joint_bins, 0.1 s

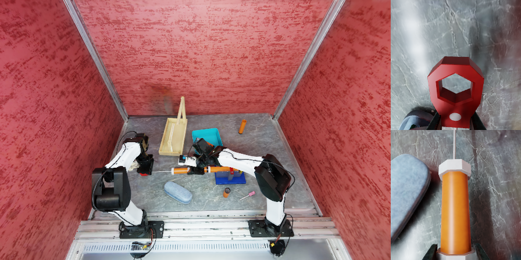R joints 46 111 79 -28 -27 -37, 268 84 84, -1 62 -78, 100 2 0, 36. L joints 3 93 65 -65 5 -88, 267 300 75, -6 -9 -99, 100 0 -6, 26. Camera -116 51 888, 64 0 -77, -1 -100 0

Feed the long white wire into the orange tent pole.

128 128 128 128 128 128 0 126 128 128 128 128 126 0
